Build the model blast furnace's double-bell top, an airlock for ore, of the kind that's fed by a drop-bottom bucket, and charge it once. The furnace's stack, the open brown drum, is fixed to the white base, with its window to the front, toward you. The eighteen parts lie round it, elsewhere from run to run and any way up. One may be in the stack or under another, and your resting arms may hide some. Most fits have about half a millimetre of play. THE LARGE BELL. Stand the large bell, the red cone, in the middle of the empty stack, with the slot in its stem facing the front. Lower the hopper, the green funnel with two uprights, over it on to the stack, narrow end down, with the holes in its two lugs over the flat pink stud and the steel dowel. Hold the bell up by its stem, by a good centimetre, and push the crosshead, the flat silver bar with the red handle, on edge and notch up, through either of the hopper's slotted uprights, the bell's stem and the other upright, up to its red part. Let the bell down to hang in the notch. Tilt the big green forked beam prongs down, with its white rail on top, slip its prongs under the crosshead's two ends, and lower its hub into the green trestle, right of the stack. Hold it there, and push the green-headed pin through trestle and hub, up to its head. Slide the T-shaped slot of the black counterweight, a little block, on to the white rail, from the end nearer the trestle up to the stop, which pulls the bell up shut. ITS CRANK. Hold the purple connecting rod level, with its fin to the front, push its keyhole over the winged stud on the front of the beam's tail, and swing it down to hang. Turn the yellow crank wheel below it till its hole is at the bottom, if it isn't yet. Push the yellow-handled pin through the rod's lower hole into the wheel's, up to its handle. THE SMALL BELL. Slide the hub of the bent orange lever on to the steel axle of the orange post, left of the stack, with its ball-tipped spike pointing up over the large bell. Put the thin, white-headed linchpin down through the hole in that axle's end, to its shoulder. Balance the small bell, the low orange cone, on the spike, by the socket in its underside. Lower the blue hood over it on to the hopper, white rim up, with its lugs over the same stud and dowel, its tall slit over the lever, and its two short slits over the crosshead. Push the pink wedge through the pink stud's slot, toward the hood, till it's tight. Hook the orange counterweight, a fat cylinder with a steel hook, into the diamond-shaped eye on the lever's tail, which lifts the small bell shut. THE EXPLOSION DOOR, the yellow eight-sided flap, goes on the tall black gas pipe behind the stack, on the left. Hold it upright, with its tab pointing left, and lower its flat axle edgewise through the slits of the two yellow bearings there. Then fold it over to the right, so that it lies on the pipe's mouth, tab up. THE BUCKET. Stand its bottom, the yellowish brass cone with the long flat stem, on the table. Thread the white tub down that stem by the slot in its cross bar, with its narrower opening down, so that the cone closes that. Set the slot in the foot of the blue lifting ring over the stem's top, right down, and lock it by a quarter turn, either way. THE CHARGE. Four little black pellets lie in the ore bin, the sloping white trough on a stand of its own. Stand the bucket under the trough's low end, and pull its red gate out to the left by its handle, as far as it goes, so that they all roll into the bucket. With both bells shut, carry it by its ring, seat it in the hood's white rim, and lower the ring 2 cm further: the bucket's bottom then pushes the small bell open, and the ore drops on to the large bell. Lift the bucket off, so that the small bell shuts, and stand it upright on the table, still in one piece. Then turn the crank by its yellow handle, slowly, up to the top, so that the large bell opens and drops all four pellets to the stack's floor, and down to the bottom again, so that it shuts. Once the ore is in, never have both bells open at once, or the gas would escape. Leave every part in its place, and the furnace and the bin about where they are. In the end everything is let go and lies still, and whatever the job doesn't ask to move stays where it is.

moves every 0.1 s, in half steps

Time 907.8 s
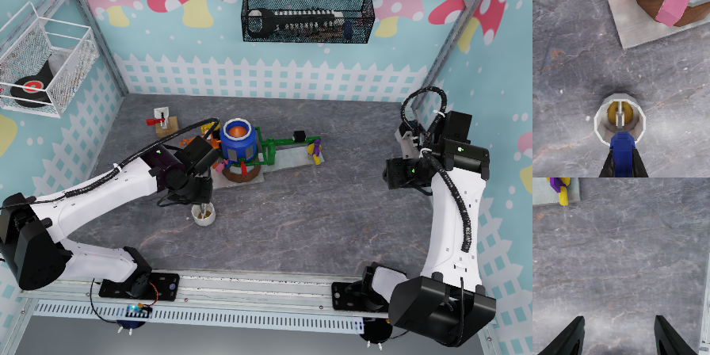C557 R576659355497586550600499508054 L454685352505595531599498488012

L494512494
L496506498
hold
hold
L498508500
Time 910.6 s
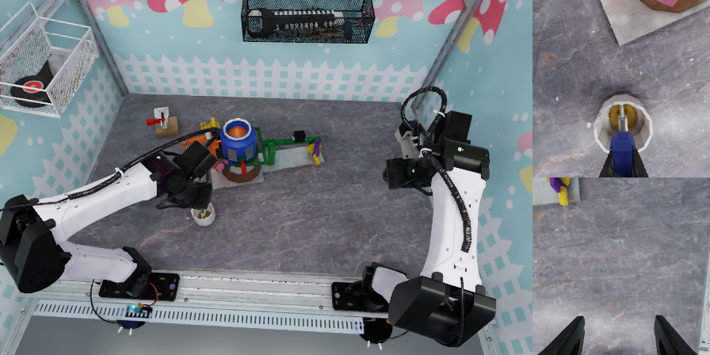C557 R576659355497586550600499508054 L453689353508595530597499476012

L502502496498542500490
L504502496498544500490
L504502496498544500490
L504502496498546500490
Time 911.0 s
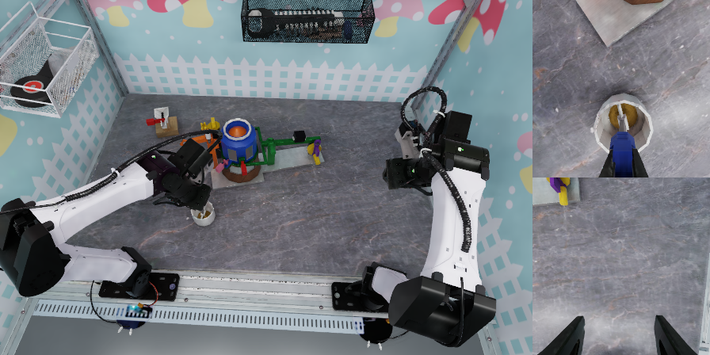C557 R576659355497586550600499508054 L453689353513595527591500459012

L504500496498546498490
L504500496498546498490
L506500496500544498490
L506500494500546498490
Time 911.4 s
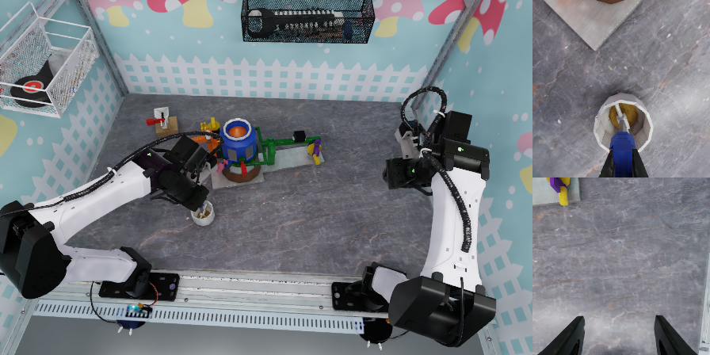C557 R576659355497586550600499508054 L453689354517596524581500442012

L506500494500546498490
L506500496500546498490
L506500496498546498490
L506500494498544498490
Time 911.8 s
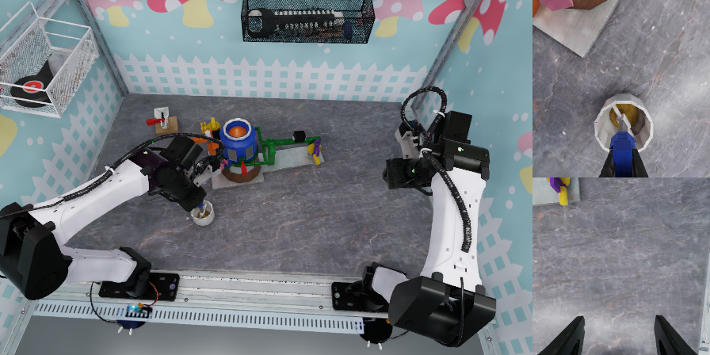C557 R576659355497586550600499508054 L453689354521595521569501427012

L506500494498544498490
L508500496498546498490
L508500496496546498490
L508500496496546498490
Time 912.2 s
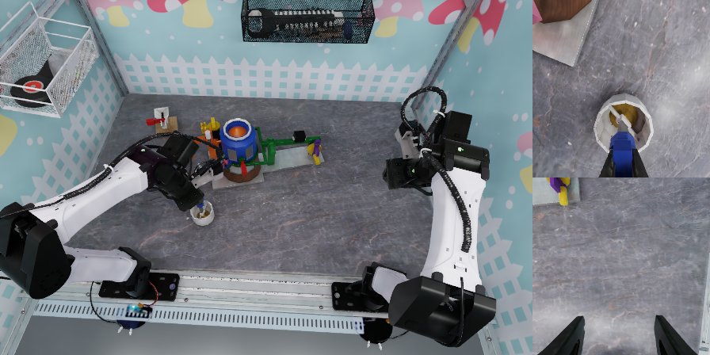C557 R576659355497586550600499508054 L453689354525595516553501415012

L506500496496544498490
L506500496498544498490
L506500496498544498490
L506500496496546498490
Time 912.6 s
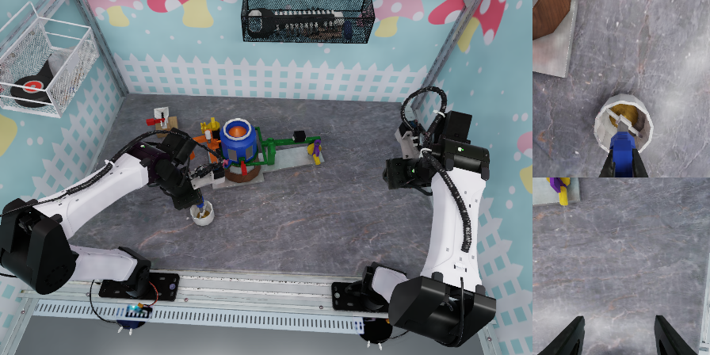C557 R576659355497586550600499508054 L454689355527595512536501407012

L506500496496546498490
L506500494496546498490
L508500494496546496490
L508500494496544496490
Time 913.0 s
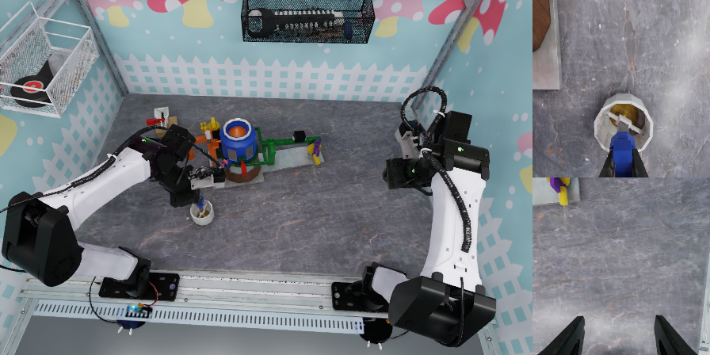C557 R576659355497586550600499508054 L454689355528596506517501401012

L508500494496544496490
L508500494496544496490
L508500494496544496490
L508500494496534496490
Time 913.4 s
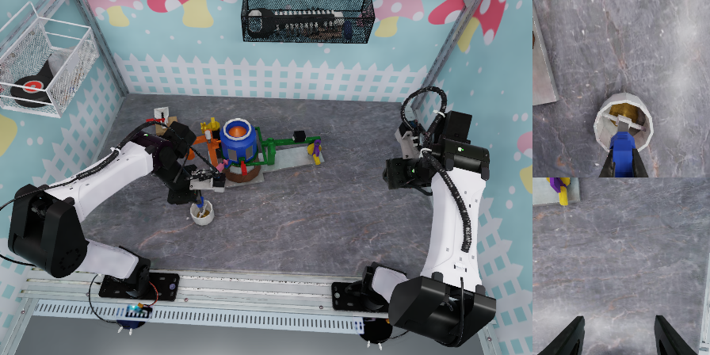C557 R576659355497586550600499508054 L454689355528596500498501400012

L508500494496522494490
L506500494496514494490
L508500494494508494490
L508500496494506494490
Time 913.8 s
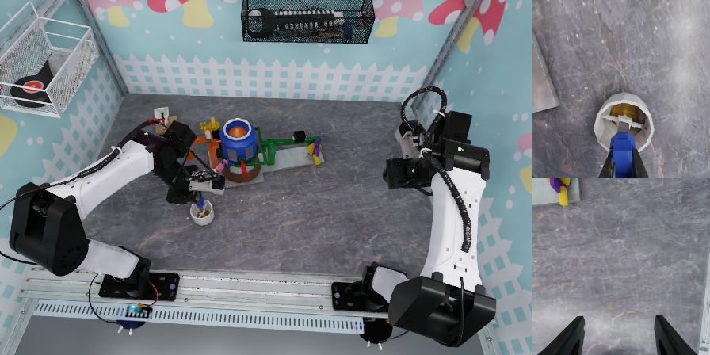C557 R576659355497586550600499508054 L455689355528596499492502400012

L508500496494504494490
L508500498494504494490
L508500498494502494490
L508500498494502494490
L508500498494502494490
L508500498494502494490
L508500498494502494490
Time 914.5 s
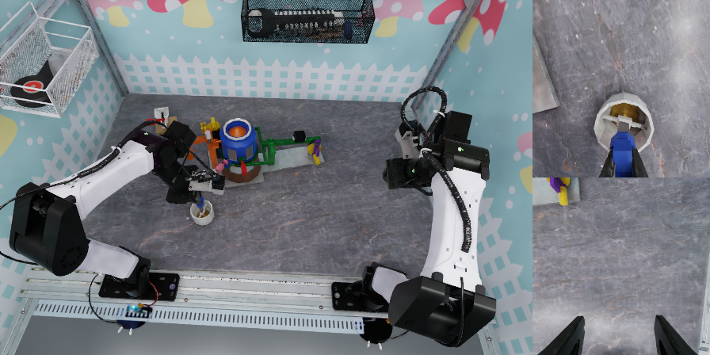C557 R576659355497586550600499508054 L455689355528596499491502400012

L508500498494502494490
L508500496494502494490
L508500496496502496490
L506500494
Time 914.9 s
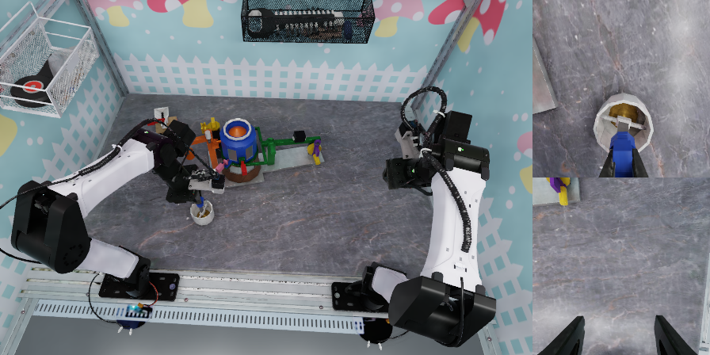C557 R576659355497586550600499508054 L455689355529596498491500400012

L506500496
L506500496
L506500496498514496490
L506500496498526496490
L504500496498534496490
L502502494498540498490
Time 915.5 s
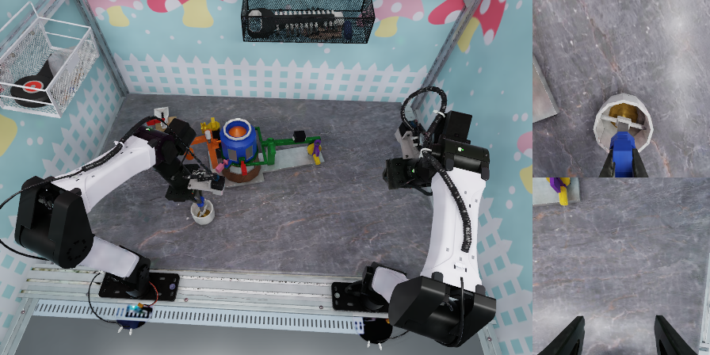C557 R576659355497586550600499508054 L455689356529596494481500402012

L502502492498542498490
L500502492498544498490
L500502492498532498490
L500502492498520498490
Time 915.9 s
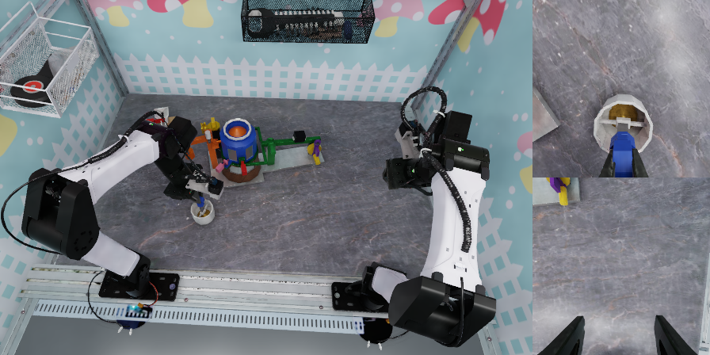C557 R576659355497586550600499508054 L456689356528595489464500407012

L500502494498510498490
L500502494498506500490
L500502494
L500502494
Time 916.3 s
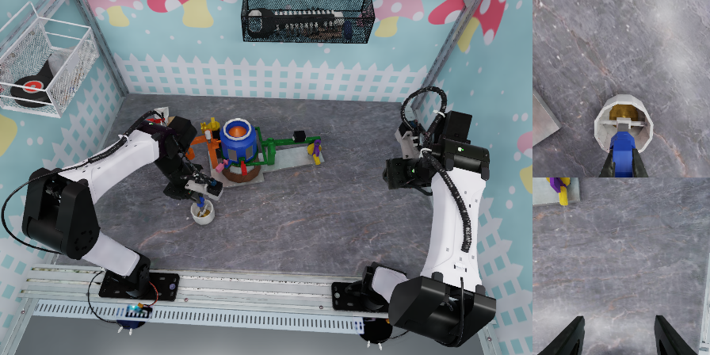C557 R576659355497586550600499508054 L456689356528595489462501408012

L500502494
L500502494
L500502494
L500502494
L500502494
L498502496
L498502496
L498478496
L498456494498498500490
L488450499498482498490
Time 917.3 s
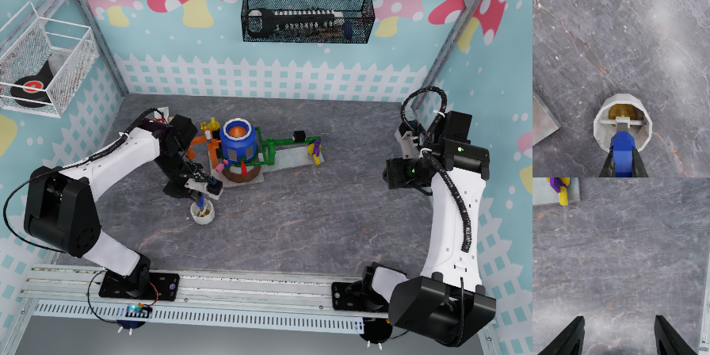C557 R576659355497586550600499508054 L455687355528595487461499408012

L478450501502466498490
L470462504502454496490
L468464506506446496490
L468472506504444496490
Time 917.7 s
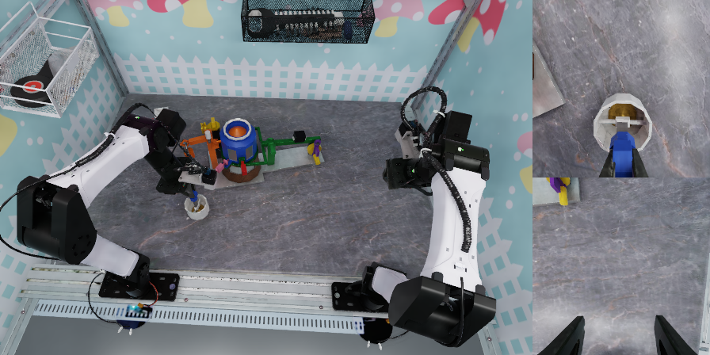C557 R576659355497586550600499508054 L451683357530595493480499402012

L468482504502442498490
L468486508502442498490
L467488510506440498490
L465486514508440500490
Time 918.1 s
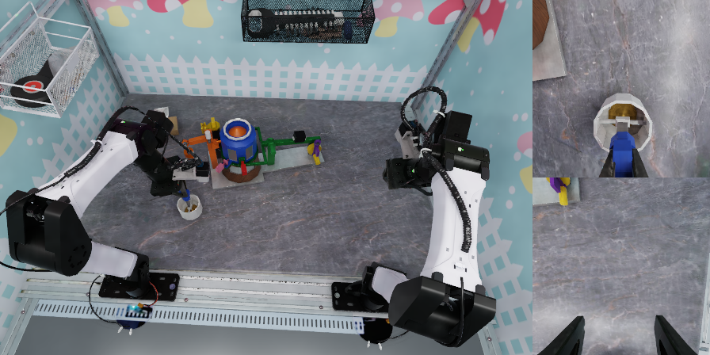C557 R576659355497586550600499508054 L445683356531595499507497400012

L465484516508440500490
L465484518508440500490
L463486518508438500490
L463486518508438500490
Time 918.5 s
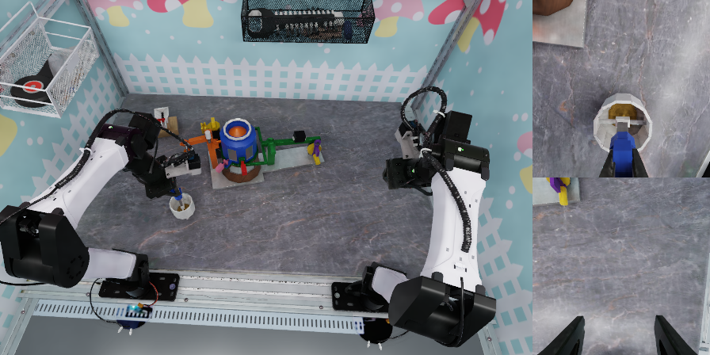C557 R576659355497586550600499508054 L439682357529595507534496406012

L463486520508438502490
L464486528508438502490
L464486538510440501490
L465488558510438501490
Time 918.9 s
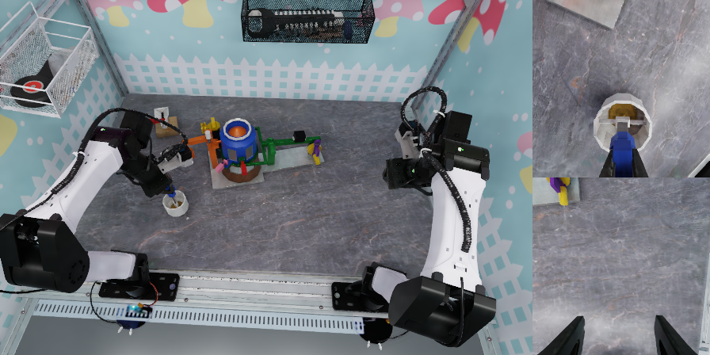C557 R576659355497586550600499508054 L434682359525596514559496419012

L466486576512438501490
L467486596512438501490
L466478612516438501490
L467470622518438503490
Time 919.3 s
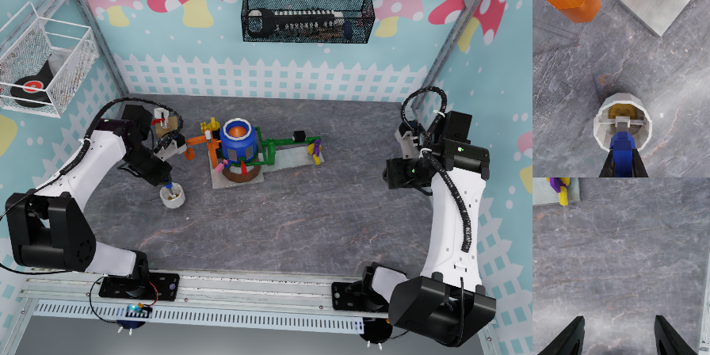C557 R576659355497586550600499508054 L430684369519597516578495438012

L465470622520436503490
L465470618518436503490
L462472614518436503490
L462470614518436503490
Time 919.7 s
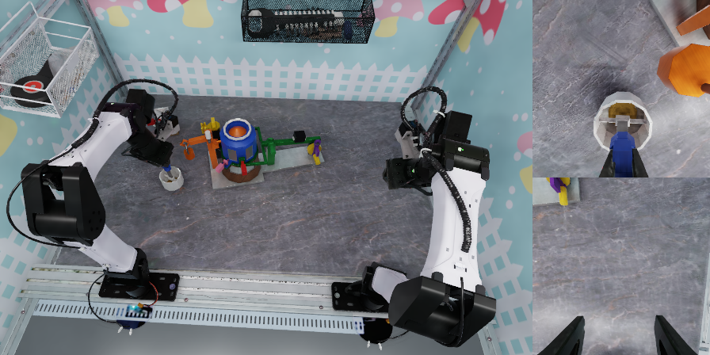C557 R576659355497586550600499508054 L426684383512597521592497462012

L461470616518436505490
L469468586518452503490
L469468586518452505490
L465468588516448505490
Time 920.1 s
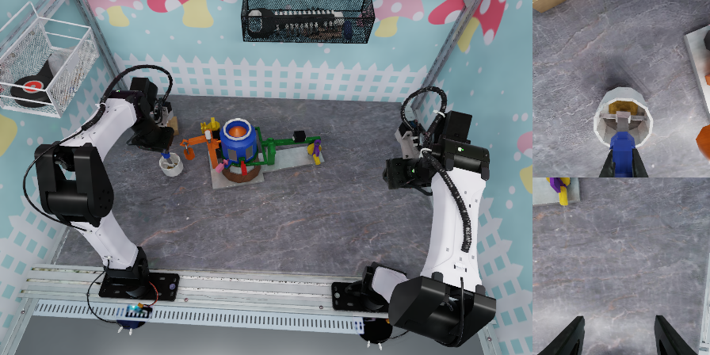C557 R576659355497586550600499508054 L423684394506597524599498483012

L470468576514458505490
L468472574512456505490
L468472566512456505490
L468468570514456505490
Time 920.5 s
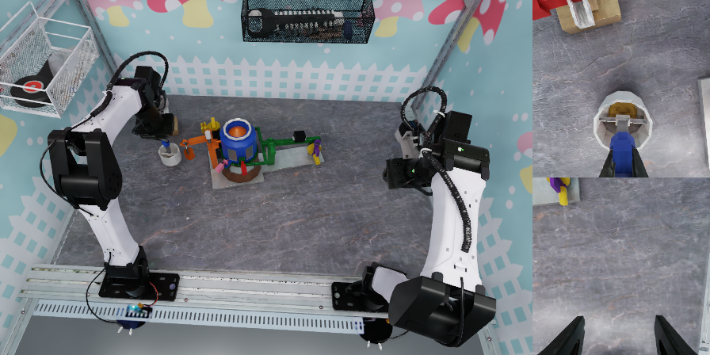C557 R576659355497586550600499508054 L421684405500597525600499501012

L467476560512460505490
L469480550510466505490
L471480548512470505490
L474480540512474505490
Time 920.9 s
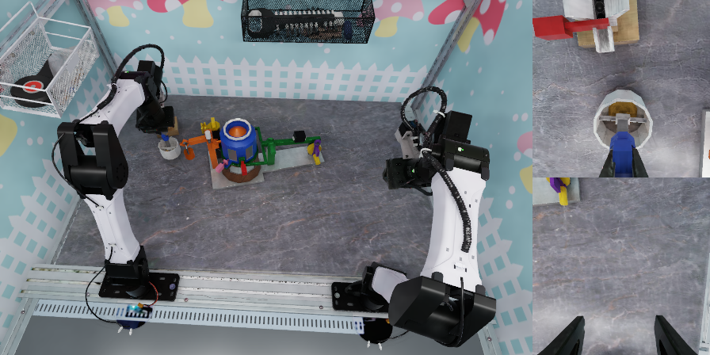C557 R576659355497586550600499508054 L419685411497597525599500514012

L476480533512480505490
L478480531512482505490
L478480533512484505490
L478480533512486507490
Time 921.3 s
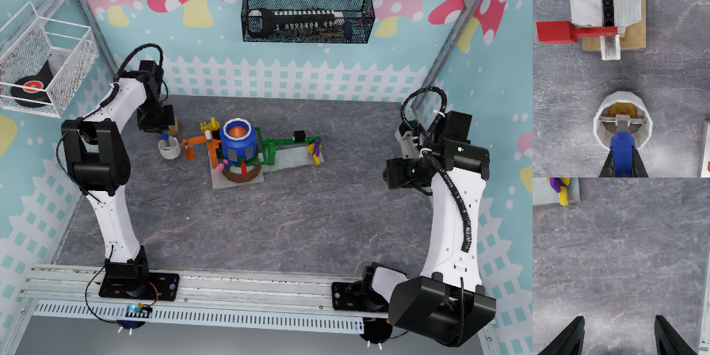C557 R576659355497586550600499508054 L418687413496597524598500519012

L478480531512486507490
L480478529512488507490
L480474527512488507490
L481472525514490505490
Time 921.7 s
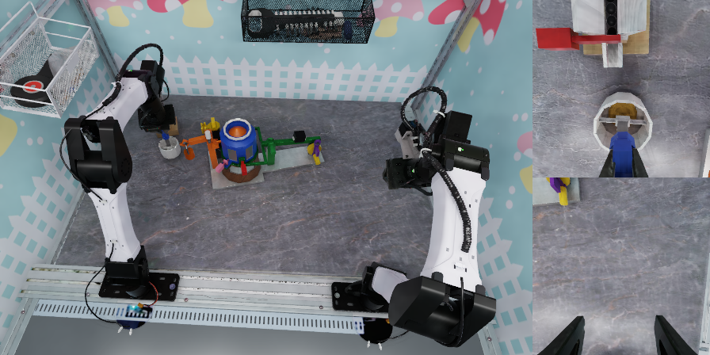C557 R576659355497586550600499508054 L418688414495597524598500521012

L481472521514492505490
L481472519512492505490
L483472519512492505490
L485472519512492505490
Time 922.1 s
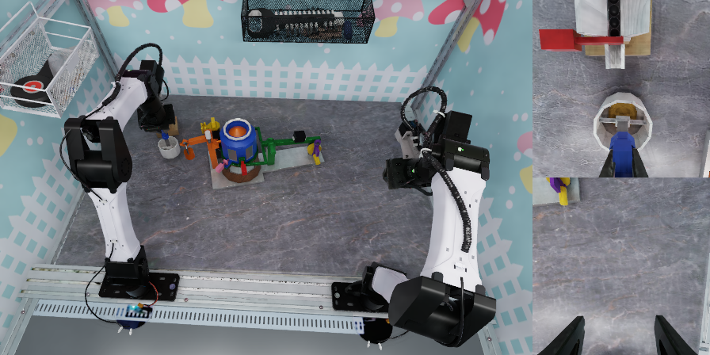C557 R576659355497586550600499508054 L418688414495597524598500522012

L485472519512492505490
L485472519512492505490
L485472519512494507490
L485472519512494507490
L487474519512494505490
L489476517512494505490
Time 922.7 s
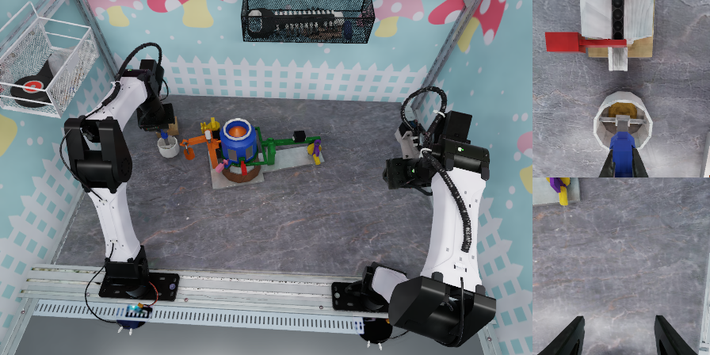C557 R576659355497586550600499508054 L417688414493597524597501523012

L489476517512494503490
L489476517512496503490
L489476517512496503490
L489476517512496503490
L489476517512496503490
L489476517512496503490
L489476517512496503490
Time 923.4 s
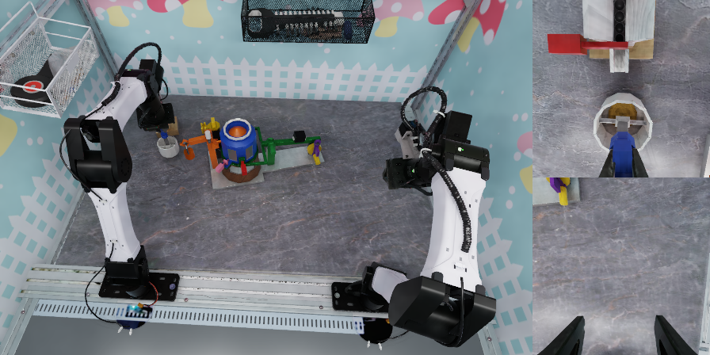C557 R576659355497586550600499508054 L417687415493597525597501523012

L491476515510496503490
L493478510508498504490
L496480508506498504490
L498484506506498502490
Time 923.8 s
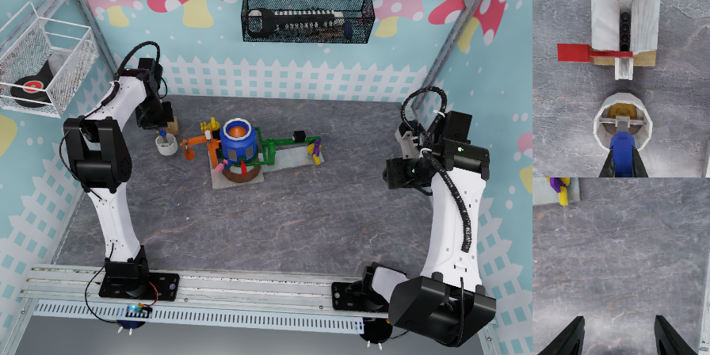C557 R576659355497586550600499508054 L416687416492596527597502525012

L498484504
L500486504
L500486502
L500486502
L500486502
L500486502
L500486502
L500486502
L500486502
L500486502
L500486502
L499492510502498498490
L495496516500496496490
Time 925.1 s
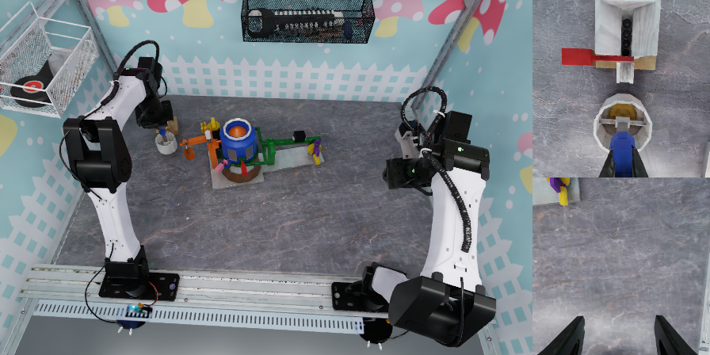C557 R576659355497586550600499508054 L416685417491595529597501526012

L493500518498496494490
L495518512492496494490
L496540506486498495490
L502550502484498495490
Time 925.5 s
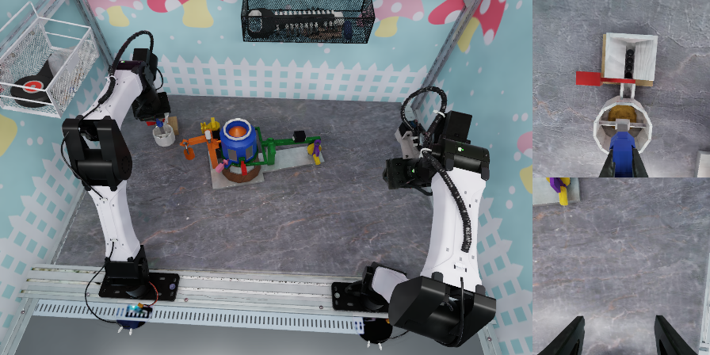C557 R576659355497586550600499508054 L414682421491594532596500528012

L502548504486500493490
L502540506488500493490
L502534504490500495490
L504532500490500495490
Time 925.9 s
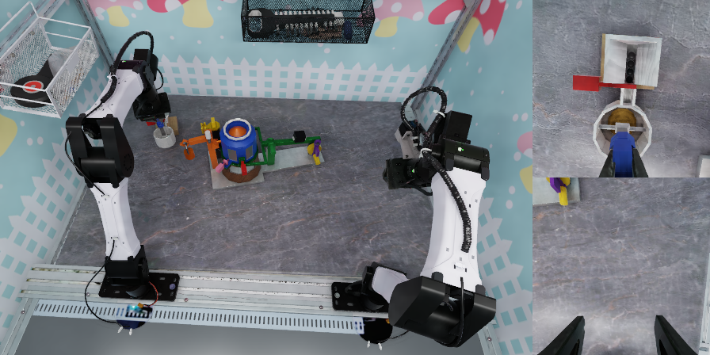C557 R576659355497586550600499508054 L413683422492595530596499529012

L506532496490500497490
L506532498492500496490
L506532498492502496490
L506532498492502496490
L506532498492502496490
L506532498492502496490
L506532498492502496490
L506532498492502496490
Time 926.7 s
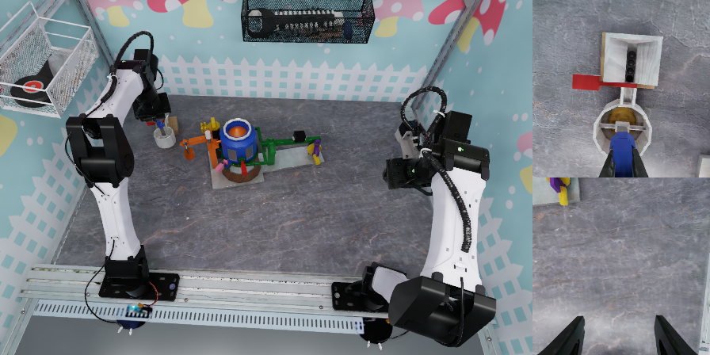C557 R576659355497586550600499508054 L414684422492595529596499529012

L506530498492502496490
L504524498494502496490
L502514498
L502506498
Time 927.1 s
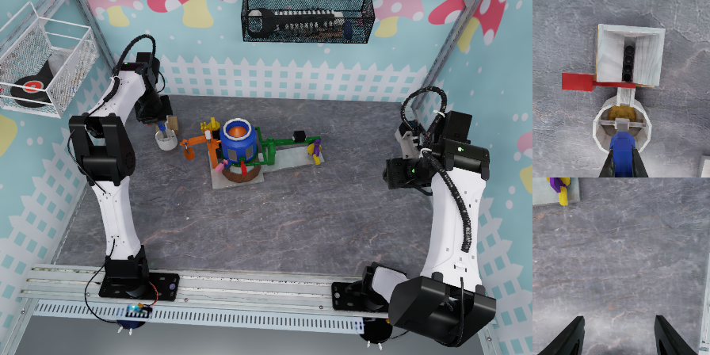C557 R576659355497586550600499508054 L414687422493596527596499529012

L500504498
L500504498
L500504498
L500504498
L500504498
L500504498
L500504498
L500504498
L500504498
L498506504
L496508508500500502490
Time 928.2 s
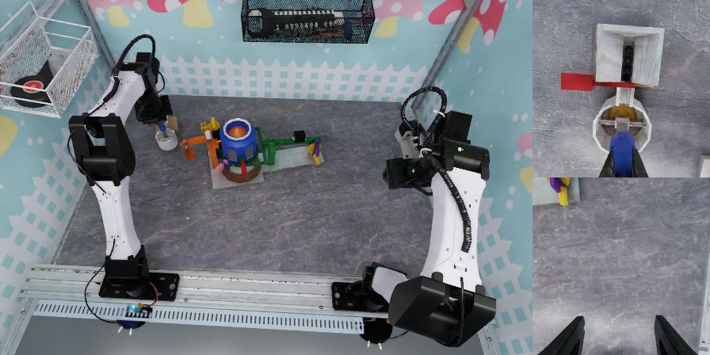C557 R576659355497586550600499508054 L414687422494596527596498529012

L496506508
L497504514
L497500516504500504490
L497500516
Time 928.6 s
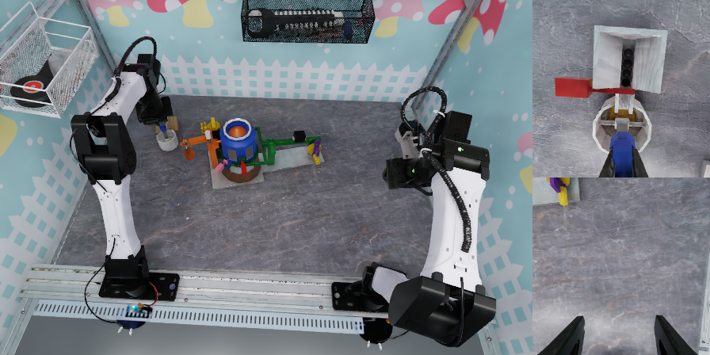C557 R576659355497586550600499508054 L414689423494596527596498529012

L497502512
L496502508
L496504504
L496504502
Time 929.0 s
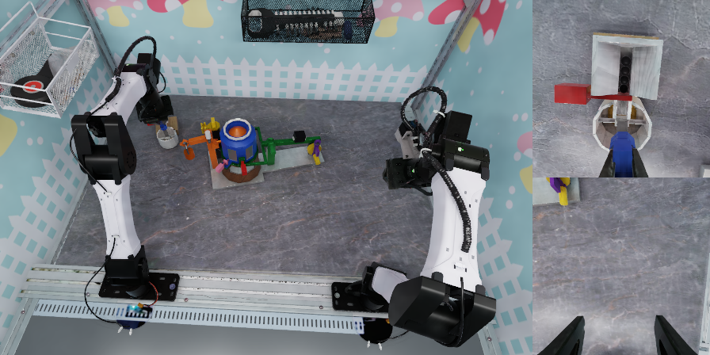C557 R576659355497586550600499508054 L414689424494596528596498529012

L496504502
L496504500
L496502500
L496502500
L496502500
L496502500
L496502500
hold
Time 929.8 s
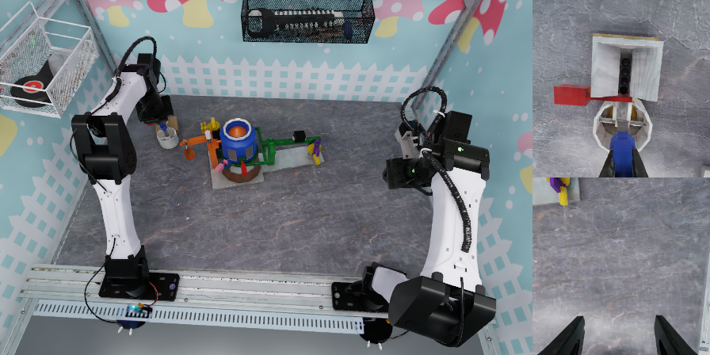C557 R576659355497586550600499508054 L414689425494596528596498529012

hold
hold
hold
L500502500498500500528
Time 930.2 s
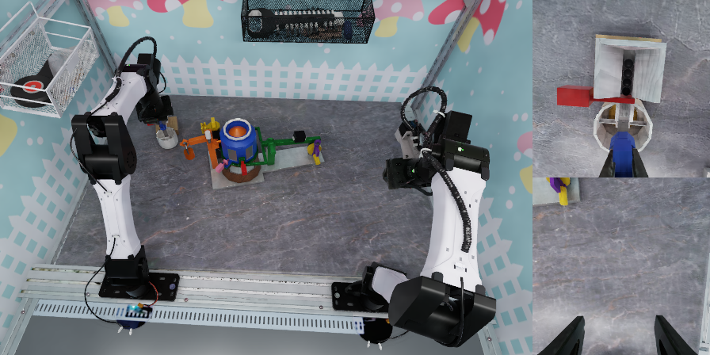C557 R576659355497586550600499508054 L414689425492596528596499529014

L502500500498500500528
L502500498498500500522
L502500494
L504500494
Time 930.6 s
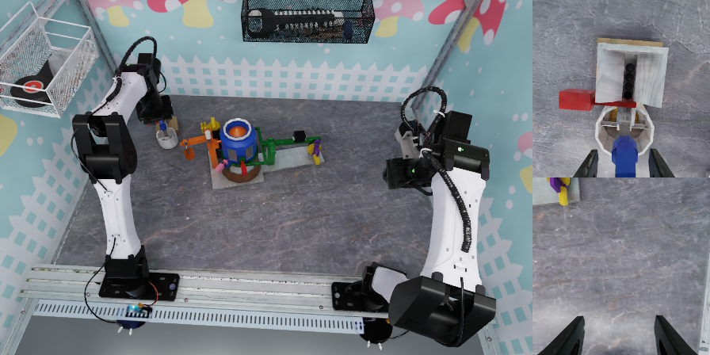C557 R576659355497586550600499508054 L413689425491595528596500529038

L504500494
L506500494
L506500494
L506500494
L504500494
L504500494
L504500494
L506500496
L506500496
L504500496
L504500496
L504500496
L504500496
L504500496
L507474488
L509446481502502498500
L507436474518504499500
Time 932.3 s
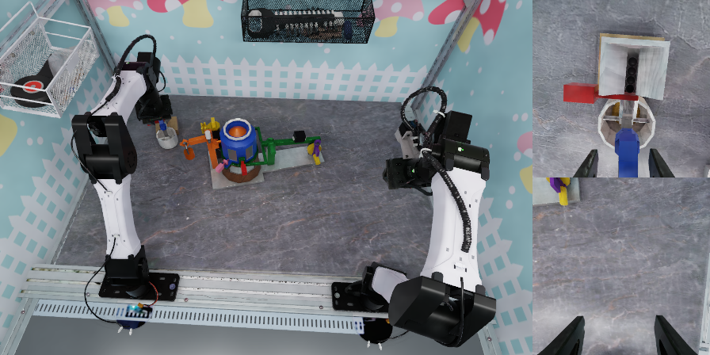C557 R576659355497586550600499508054 L413687424491596527596500529038

L502432468534508500500
L500436466548510501500
L499434486562512502500
L500442506568512502500
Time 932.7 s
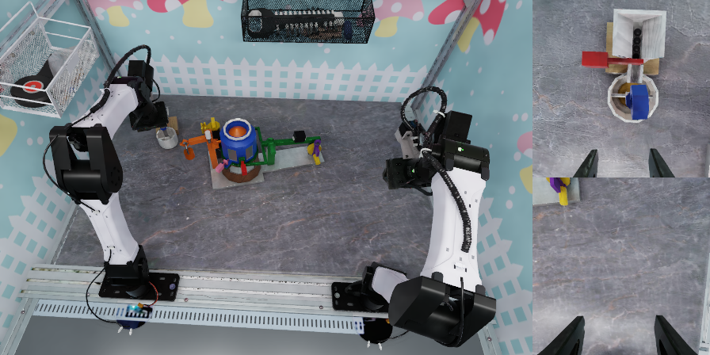C557 R576659355497586550600499508054 L413683414491591541597498525038

L499452514570512502500
L497452518570512498500
L493448518572510496500
L491444523573506488500
